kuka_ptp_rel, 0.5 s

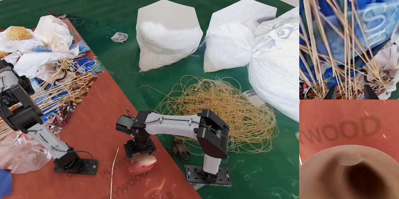R joints 73 102 75 -63 -17 49, 45 11 85, -28 8 -96, 38 -91 -19, 81. L joints 45 107 89 -45 7 -80, 338 621 138, 40 23 -89, 74 49 46, 38. Camera -185 -45 869, 57 3 -82, 6 -100 1

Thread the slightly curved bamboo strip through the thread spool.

R: PTP_REL {A1 6.76, A2 -4.87, A3 -4.56, A4 1.11, A5 3.30, A6 9.44}
R: GRIP(75.1)
L: PTP_REL {A1 -5.24, A2 -10.55, A3 -10.36, A4 -2.52, A5 -0.22, A6 8.55}
